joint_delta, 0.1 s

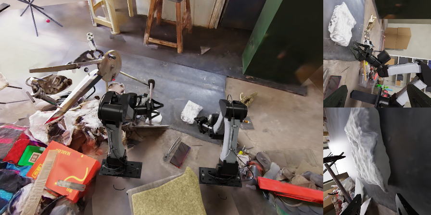R joints -1 146 39 60 -31 62, 376 -171 64, 60 51 -62, -48 -39 -79, 50. L joints -3 116 37 41 67 -56, 344 83 251, 26 -94 -24, 9 -22 97, 88. Camera -165 49 1137, 51 2 -86, 8 -100 2

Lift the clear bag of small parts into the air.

R522531546499514519499 L500500500500500500501
